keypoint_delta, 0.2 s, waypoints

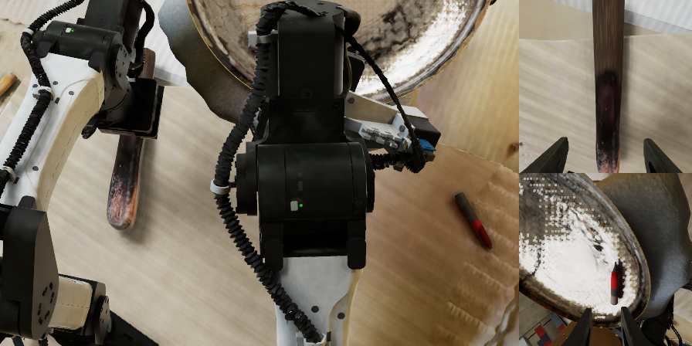R 47 674 269, 9 77 63, -32 62 -71, 27. L -177 967 320, -1 100 4, 99 1 -11, 66. Camera 1058, 0 97 25, 100 0 0

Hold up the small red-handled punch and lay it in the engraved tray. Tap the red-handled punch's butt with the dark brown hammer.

R500503504503499501500504494 L500500500500500500500500500
